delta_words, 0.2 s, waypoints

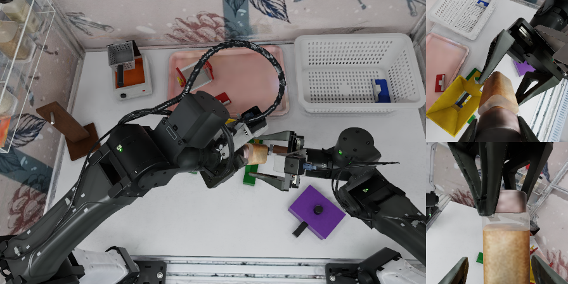R 39 617 235, -98 7 18, 13 -43 89, 70. L -3 566 222, 53 79 30, 44 4 -90, 41. Camera 905, -8 91 40, 100 8 0

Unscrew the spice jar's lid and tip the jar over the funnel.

R left 7 up 10 away 5 tipleft 1 close 1 L right 0 tipaway 0 close 41
